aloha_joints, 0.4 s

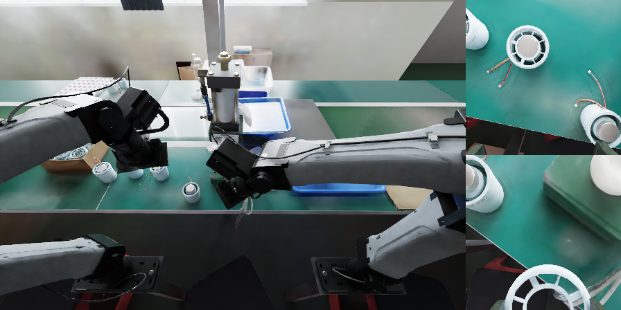R joints 65 93 64 -36 12 26, 191 19 108, 37 28 -89, 60 -80 -1, 56. L joints -22 69 60 -64 -13 -33, 242 250 171, 35 9 -93, 22 -98 -2, 75. Camera -79 11 565, 67 0 -74, 1 -100 0
[-0.390, 1.204, 1.051, -1.118, -0.225, -0.574, 0.82, 1.135, 1.630, 1.119, -0.626, 0.218, 0.451, 0.60]

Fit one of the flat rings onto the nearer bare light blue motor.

[-0.101, 1.118, 1.077, -1.151, -0.077, -0.184, 0.82, 1.174, 1.812, 1.317, -0.659, 0.245, 0.510, 0.49]
